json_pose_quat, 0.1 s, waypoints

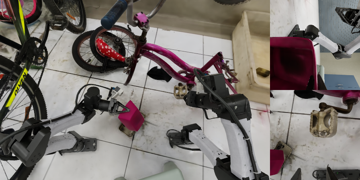R 139 -276 267, 50 13 -86, -13 -97 -22, 33. L 129 20 185, -23 -97 -11, -9 -10 99, 4. Camera -126 -6 877, 47 -3 -88, -6 -100 0
{"right": {"position": [0.139, -0.276, 0.267], "rotation": [0.093, -0.959, 0.090, -0.251], "gripper": 0.033}, "left": {"position": [0.129, 0.020, 0.185], "rotation": [0.663, 0.738, -0.111, -0.058], "gripper": 0.004}}

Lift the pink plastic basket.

{"right": {"position": [0.143, -0.279, 0.261], "rotation": [0.082, -0.963, 0.092, -0.239]}, "left": {"position": [0.125, 0.022, 0.175], "rotation": [0.658, 0.741, -0.107, -0.080], "gripper": 0.000}}
